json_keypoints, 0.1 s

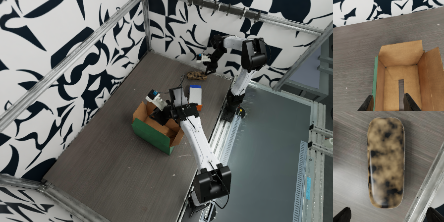R 250 -489 83, 30 13 -94, 41 -91 1, 90. L 349 69 257, 75 5 -66, -8 -98 -17, 39. Camera 127 384 944, 22 -45 -87, -90 -44 0
{"right": {"points": [213.3, -504.1, 196.6, 227.1, -438.5, 82.8, 271.9, -539.3, 83.6]}, "left": {"points": [259.1, 62.4, 336.8, 346.5, 39.8, 252.3, 351.3, 98.1, 262.6]}}

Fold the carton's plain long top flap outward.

{"right": {"points": [213.3, -504.3, 196.6, 226.9, -438.2, 82.8, 272.1, -539.6, 83.5]}, "left": {"points": [258.3, 83.7, 334.4, 347.7, 53.8, 254.3, 354.0, 113.5, 261.8]}}
